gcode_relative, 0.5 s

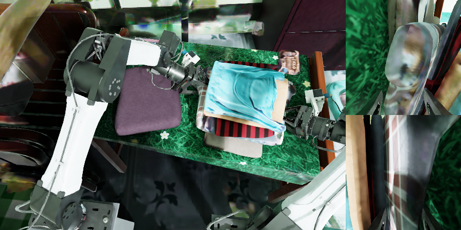R 355 -325 50, 45 81 -38, 4 -44 -90, 52. L 445 -81 58, -9 -84 -53, -5 -53 85, 59. Camera -17 -60 686, 48 10 -87, 11 -99 -5

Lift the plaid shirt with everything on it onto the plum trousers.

T1 G91 G1 X0.1 Y-0.4 Z0.3 A0.4 B-0.2 C-0.2 S0.0
T2 G91 G1 X-0.1 Y0.4 Z1.2 A-0.2 B0.1 C0.1 S0.0
